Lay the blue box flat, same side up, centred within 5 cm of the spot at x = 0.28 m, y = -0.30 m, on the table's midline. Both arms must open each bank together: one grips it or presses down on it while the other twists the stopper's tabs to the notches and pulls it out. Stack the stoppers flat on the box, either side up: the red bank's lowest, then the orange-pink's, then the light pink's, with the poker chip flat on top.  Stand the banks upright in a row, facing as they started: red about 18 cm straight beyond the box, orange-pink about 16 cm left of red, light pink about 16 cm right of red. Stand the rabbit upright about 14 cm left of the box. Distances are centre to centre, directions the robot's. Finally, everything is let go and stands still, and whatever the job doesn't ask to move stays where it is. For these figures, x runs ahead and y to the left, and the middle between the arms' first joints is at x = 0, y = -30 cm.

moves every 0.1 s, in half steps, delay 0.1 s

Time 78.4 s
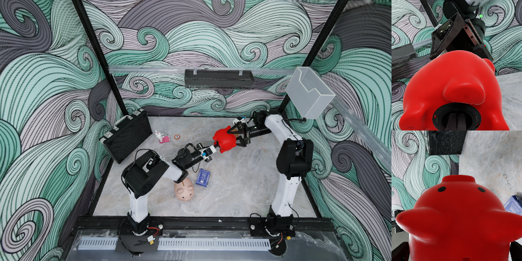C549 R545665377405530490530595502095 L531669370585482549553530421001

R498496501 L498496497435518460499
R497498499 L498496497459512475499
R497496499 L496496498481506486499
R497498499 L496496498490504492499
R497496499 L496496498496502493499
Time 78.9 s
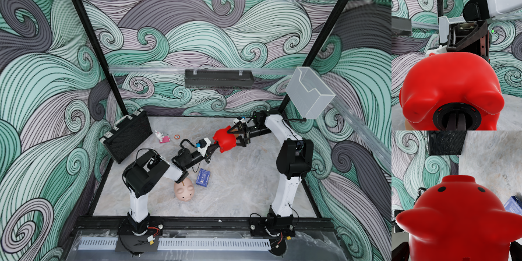C549 R545665377405530490530595502095 L531669370585482549550499413001

R497496499 L498496497
L498496497
R497496499 L498496497
L496496498
L496496498
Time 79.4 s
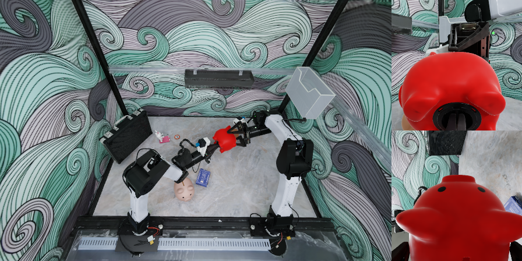C549 R545665377405530490530595502095 L531669370585481549550496413001

L496496498
L497498499
L499496498
hold
hold
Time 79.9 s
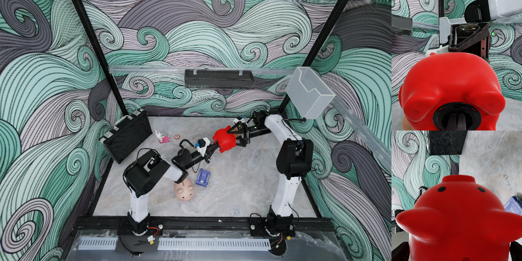C549 R545665377405530490530595502095 L531668370585481549550496413001

L499498498503500501499
L496498498504500502499
L494500494
L491502494
L487502492
R504500502 L484504491
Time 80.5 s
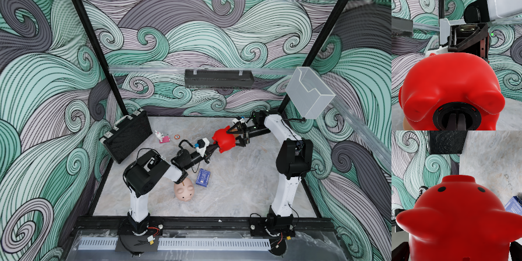C549 R544665377405530489530595503095 L530668369584479549550497413001

R507500503 L484504491
R505500504 L483504489
R504500502 L483504489
R504500502 L484504491
R504500502 L489500495
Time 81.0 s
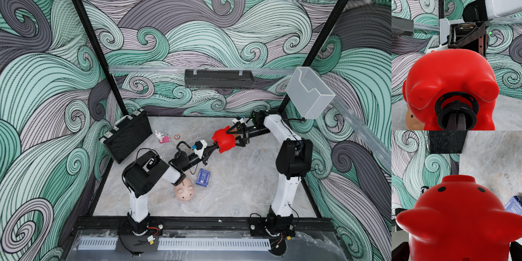C549 R544665377405530489530595503095 L527670368585480549550497413001

R504500502 L493492497
L496490498
L496490498
L494492499
L494494499
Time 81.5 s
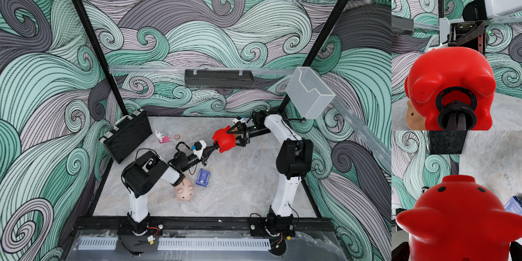C549 R544665377405530489530595503095 L527669367585479549550498413001

L498502501
L501510502
L503512501
L503510501
L501508502
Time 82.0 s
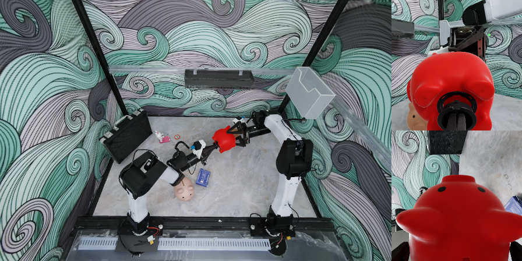C549 R544665377405530489530595503095 L526669367585480549550498413001

L500504500
hold
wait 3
L491502494
L481504489
R509498506502498499490 L473512482493500512499
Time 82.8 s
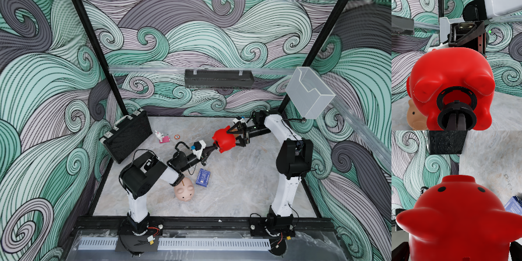C549 R544664377405530489530595503095 L525672366585484550550497413001

R516498513504496499490 L471508478492500520499
R503514519519486492490 L478512478483502533499
R485544517526476485490 L488530482475502546499
R470566508530466477490 L492560484467502558499
R459574503537460473490 L496578486460502565499
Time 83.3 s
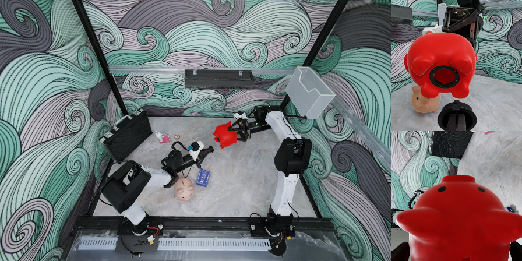C549 R544663383406534489531593522095 L521670362587501550550499413001

R456574503542456469490 L496580486459502568499
R462574504544456468490 L492580481459500568499
R467576508545456467490 L487580477459500568499
R468578509545456467490 L484576472459500568499
R468580509544456466490 L481570472459500568499
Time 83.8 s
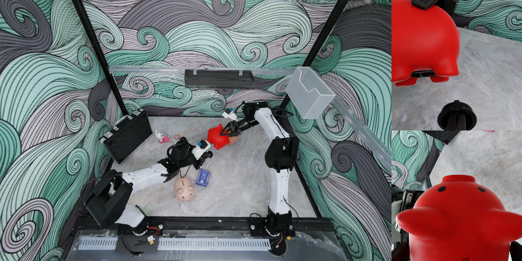C549 R536670386416551482533574559095 L520680360579543545550499413001

R468580509544454466490 L478566471462500569499
R469580511544454466490 L478572471460500570499
R470582513544454466490 L473578467458500571499
R473584513543454464490 L471576467458500571499
R474582515545454463490 L467568465461500572499
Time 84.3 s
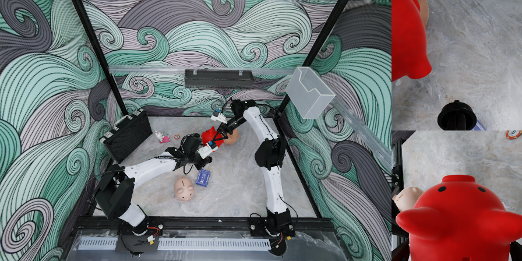C549 R528678389430569481522545586095 L519688357556577531550498413001

R473582518545454463490 L467562465463500570499
R473582518545454463490 L466558463465500569499
R473582521548454463490 L463556462463500568499
R473584525550456464490 L460552462462498569499
R472582531553458467490 L461548463466498564499
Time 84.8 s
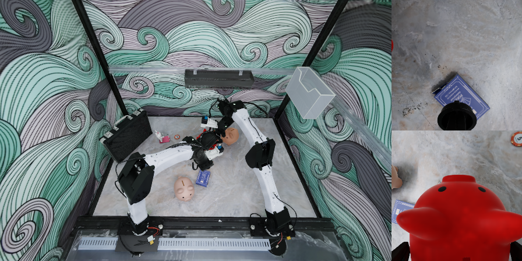C549 R520686391447584487500515599095 L517697354524596512549499413001

R474578537554460469490 L462544465470498556499
R481562537548470478490 L464540468477498542499
R487546535540478485490 L470534477486498529499
R496532529530488492490 L478522486492496517499
R496524527524494493490 L488514489496498512499
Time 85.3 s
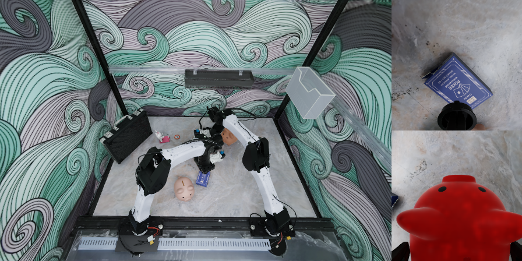C549 R517701392459591493483500598095 L514704351504600501549499413001

R497518524518498495490 L491512489495498511499
R496514519517498496490 L491512489495498511499
R498508516514498496490 L491512489495498511499
R499506510511498495490 L491512489495498511499
R499500510511498495490 L493510490496498508499
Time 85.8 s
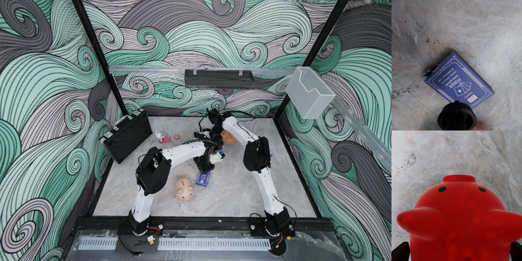C549 R517704394459591496482496598095 L513705350501600500549500413001

R501500509511500495490 L497506495
R500500507508500494490
R502500506508500494490
R499500506508500494490
R498498504505500497490
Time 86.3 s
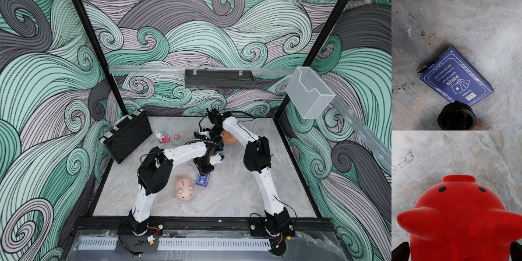C549 R517704395460592499482494598095 L513705349499600499550499413001

hold
hold
hold
hold
hold
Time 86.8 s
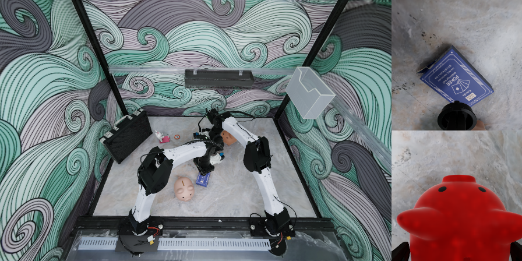C549 R517704395461592499481493598095 L513705349499600499550499413001

L500518500
L502530499
L501538497
L499544498
L501540497
L502534499
L502530499
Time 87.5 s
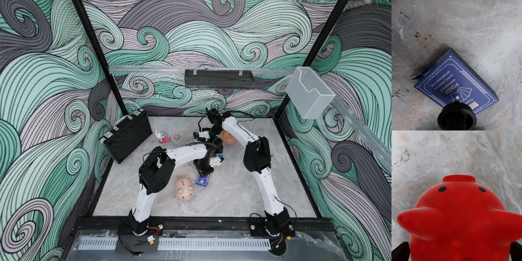C549 R517704395461592500481492598094 L513711349499600499550499413001

L501526497
L498526497
L498526497
L498526497
L498520497
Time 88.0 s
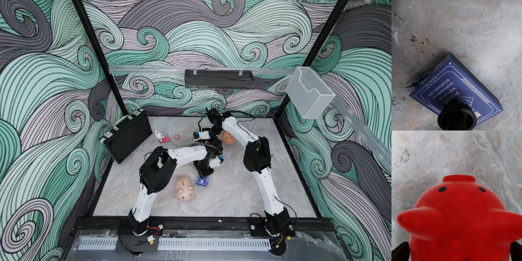C549 R517704395461592500481492598094 L513714349499600499550499413001

L497516495
L497512495
L497512495
L497510495
L496510493
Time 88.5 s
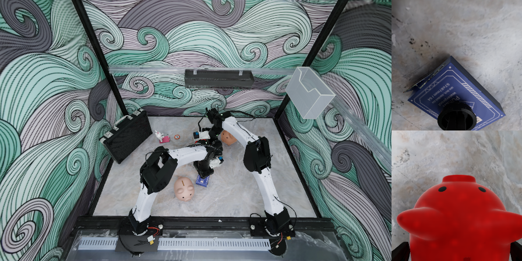C549 R517704395461592500481492598094 L513715349500600499550499413001

L497508495
L498504497
hold
hold
hold
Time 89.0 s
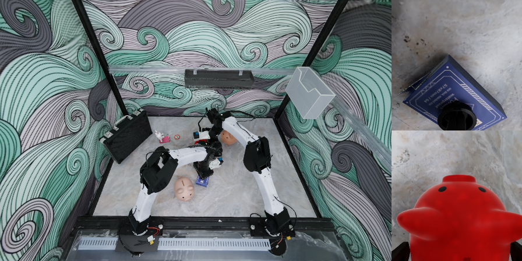C549 R517704395461592500481492598094 L513716349499600499550499413001

hold
R499502498500500500514 L500500500500500500514
R500502500500500500505 L500500500500500500507
hold
R502504499
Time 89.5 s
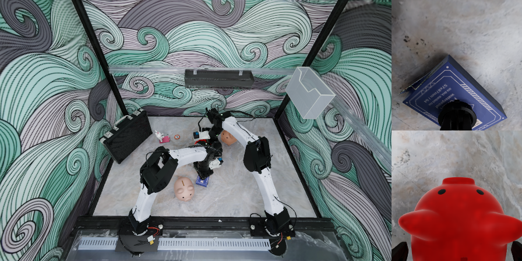C549 R517704395461592500481492598098 L513716349499600499550499413005

R502504499
R502504499
R503504498
R503504498
R503504498
R508494497 L500488500
R512484497 L500476500
R519460497 L501446502
R527436497 L502418503
R542408501 L502400513514498481500
R556396501503498498500 L493396519525496469500
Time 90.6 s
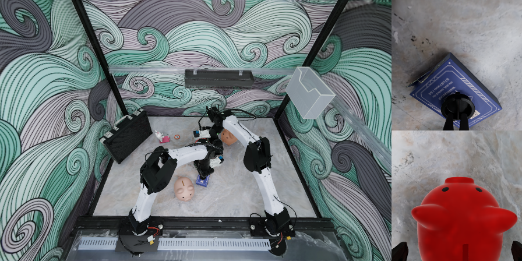C549 R519693396459591503482489598098 L513708349502600501550500413005

R577424499510494493500 L487406523535494455500
R592464497514490486500 L492416539541494446500
R605508499520488477500 L500432550544492439500
R608506524539484476500 L512438557545494438500
R615500546555482475500 L520436559549496436500
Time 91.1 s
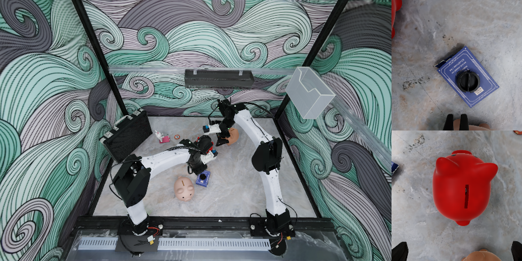C549 R536688394466594508476483596098 L507699352526594522556504417005

R622494560567480474500 L524426561551498432500
R625494568572478474500 L523418564554498430500
R624494571572478471500 L523410564557498431500
R610490571568478472500 L524404565559498429500
R595488566562480473500 L525398563560498428500
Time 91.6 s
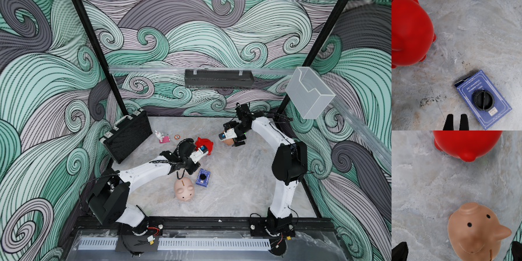C549 R559690399474590536463457582098 L505694359552572545562504422005

R567486557549484479500 L521394563560498428500
R548486547539488483500 L518386560562498427500
R529486536527492487500 L516378559564498426500
R519488525518496491500 L513370556565496425500
R515488519512500492500 L508366552566496427500
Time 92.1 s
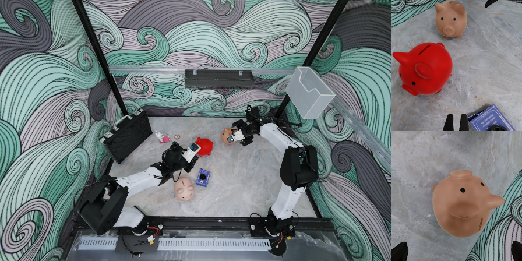C549 R564689404476584548455446571098 L505688366567541561567502426005

R516492513507502493500 L504372550566496427500
R517494511507502493500 L499376542563496432500
R517494511507502493500 L496376534560496438500
R516494509506502494500 L494378521554498447500
R511496505 L492388513546500457500
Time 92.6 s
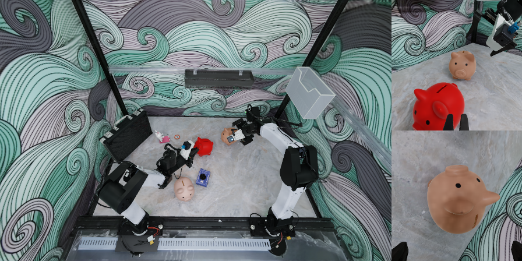C549 R566689406478583551454445570098 L505680374571504570570498429005

R507500503 L491410504535500469500
L490430499527500479500
L493448497520500487500
L493460497515500490500
L494470499513500494500
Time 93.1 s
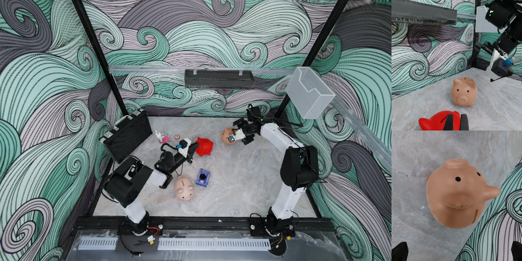C549 R567688406479583551454445570098 L505672374570489570570498429005

L494472499511500495500
L494476499509500496500
L496482501508500497500
L497488499
L500492500
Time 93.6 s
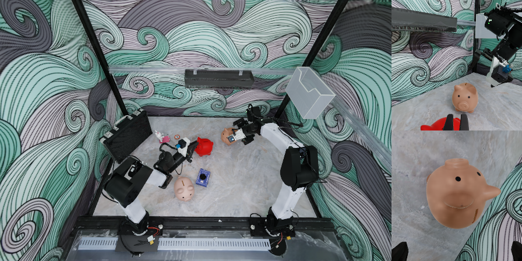C549 R567688406479583551454445570098 L504669374570484570571500429005

hold
hold
hold
R488524511
R478546522498502501500
R478550522
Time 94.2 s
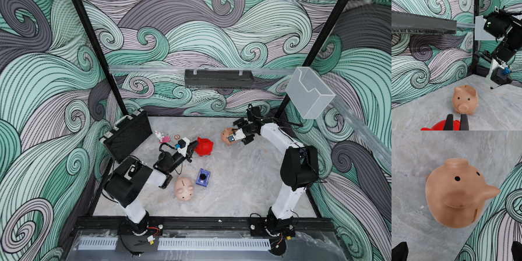C549 R566689408479582553454444569098 L504669374570484569570500429005

R479566526
R476570526496504501500
R476566526
R479554519
R482548517
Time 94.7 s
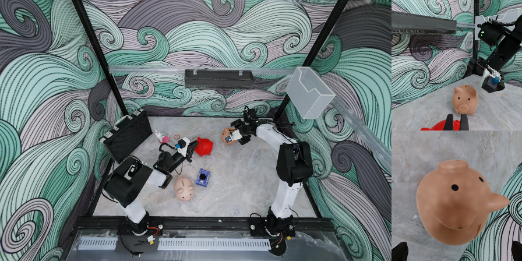C549 R564696412479582553455444569098 L504669374570484569570500429005

R484544516
R483548514
R484548513
R484544513
R484540513
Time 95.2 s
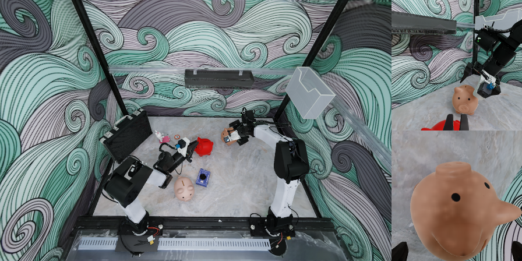C549 R564700414479582553455444570098 L504669374570484569570500429005

R483538514
R483534511
R483528511
R484522508
R486518507
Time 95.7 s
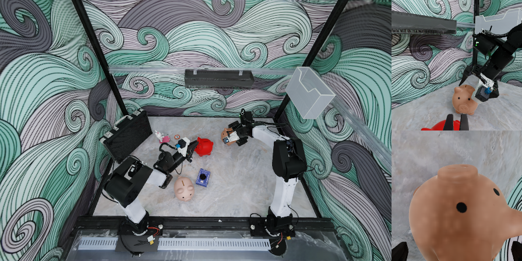C549 R563703415479582553455444570098 L504669374570484569570500429005

R486518507
R486518507
R487516506
R493508504
R498504501
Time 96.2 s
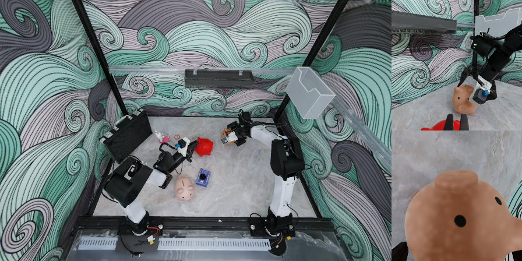C549 R562705416480583552456444570098 L504669374570484569570500429005

hold
hold
hold
hold
R501502497499500498460
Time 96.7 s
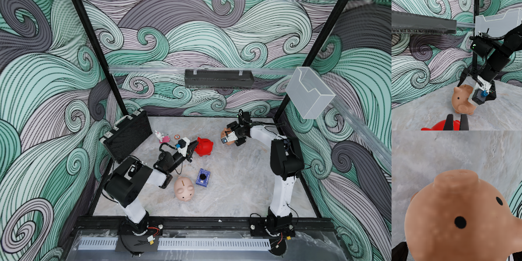C549 R562705416480583552456445570097 L504669374570484569570500429005

R501502497499500498460
R501502497499500498460
R501502497497498499460
R501502497497500499460
hold
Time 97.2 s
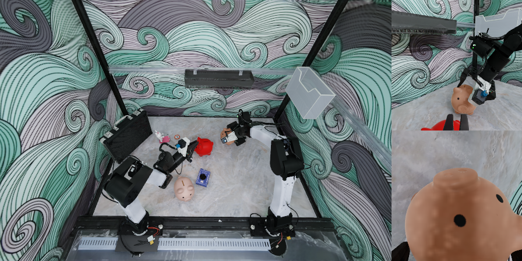C549 R561705416480583552456445571095 L504669374570484569570500429005

hold
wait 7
R501490497
R501478497
R499448498
R497418502501498502490
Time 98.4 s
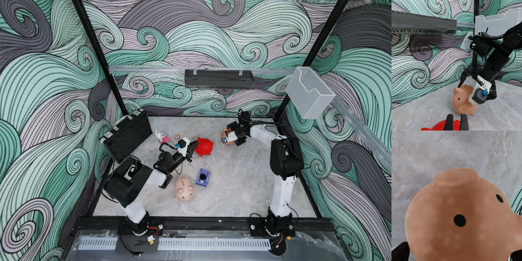C549 R562704414481585549455448573095 L504669374570484569570500429005

R481374496496500515490
R467346486486500526490
R450348468472500541490
R441372451460498548490
R437434431445498554490
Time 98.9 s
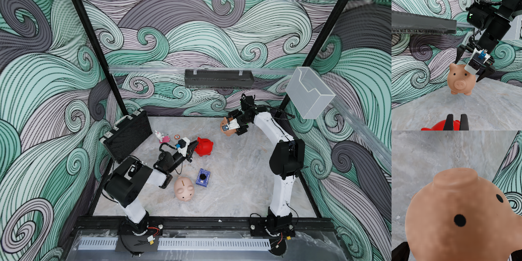C549 R556675416469583546462445574095 L504669374570484569570500429005

R435478421436498555490
R434498419432498557490
R431492426438500558490
R429480434442500561490
R428470440446500563490
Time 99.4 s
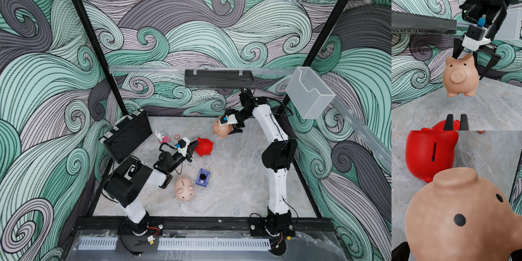C549 R543675404443581512476469592095 L504669374570484569570500429005

R425462445450502565490
R426462443448502566490
R426454446448502566490
R427446448448502566490
R428440454453500563490
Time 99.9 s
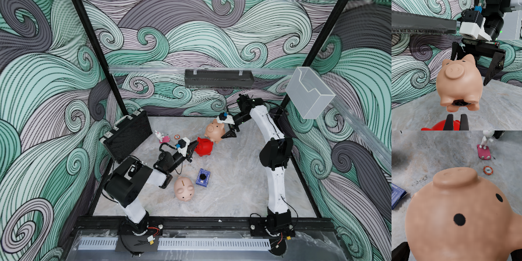C549 R534672396423563495484489598095 L504669374570484569570500429005

R434438455455500559490
R450438468467500548490
R463444477476500540490
R478446488488500532490
R486456493493500526490
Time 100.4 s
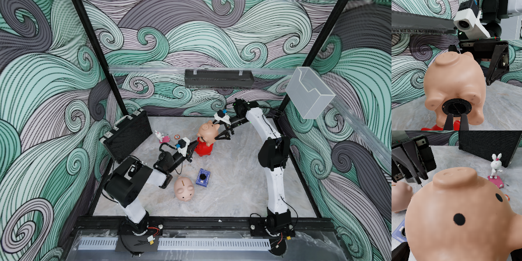C549 R525668391412544484486508599095 L504669374570484569570500429005

R489460495497500521490
R492464496499500517490
R494468494499500517490
R494468494501500516490
R494468494502500513490
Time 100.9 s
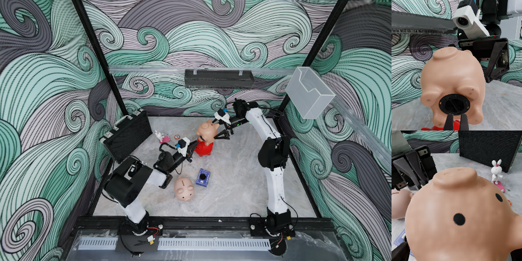C549 R525668391410541483486510598095 L504669374570484569570500429005

R497464495505500511490
R498464494506500508490
R499474496506500506490
R501490497
R501504502
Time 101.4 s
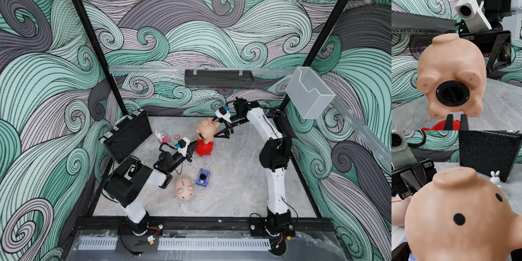C549 R524662390408536484485506599095 L504669374570484569570500429005

R502512503
R502512503
R502512503
R501512502
R501512502
R501510502
R501510502
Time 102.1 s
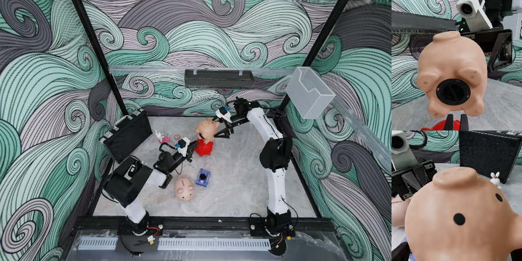C549 R524662390408536484485506599095 L504669374570484569570500429005

R499508503
R499508503
R501508504
R502508503
R502508503
R499508503
R499506503
R499504503
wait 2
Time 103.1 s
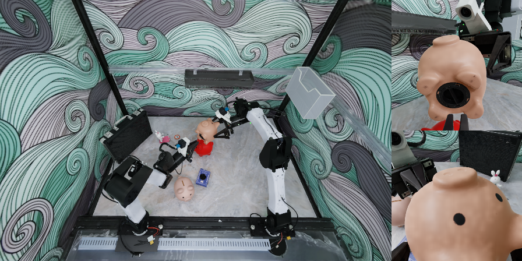C549 R524664390408536484485508599095 L504669374570484569570500429005

R500494500
R500494500
R501496497
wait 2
L509502511486506483500
L517504522473510467500
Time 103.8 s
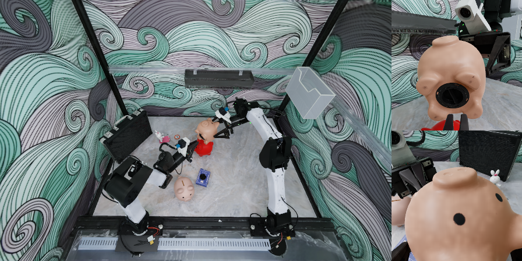C549 R524664390408537484485507599095 L504669375570484569570499429005

L525506534462514453500
L527502533456516448500
L522492522468512459500
L518486512481510472500
L514488503492506484500
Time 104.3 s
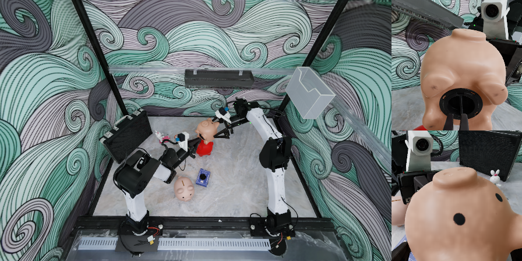C549 R524664390408537484486507599095 L508670382570482569563468429005

R499496498 L511494502496504491500
R499494498 L509500499498502494500
R500494500 L506500498
R500494500 L507500496
R500494500 L507498496
